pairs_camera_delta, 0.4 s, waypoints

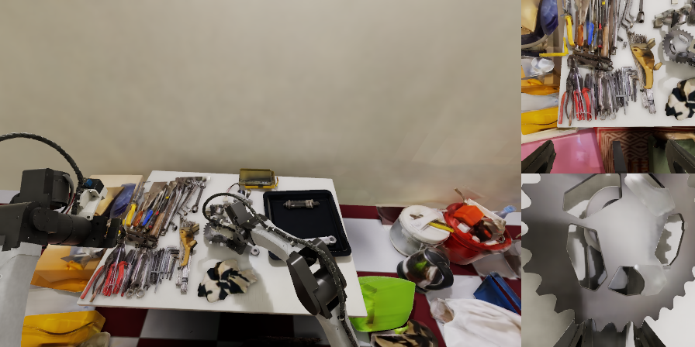R -99 252 926, -35 41 84, 41 -74 53, 41. L -383 143 606, -2 28 96, 100 5 0, 93. Camera 858, 4 -70 -71

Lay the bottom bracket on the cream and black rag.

R: position x=+42 y=-32 z=-58 rotation rx=-1.2 ry=+0.4 rz=-0.7 grip=+1 | L: position x=+0 y=+0 z=+0
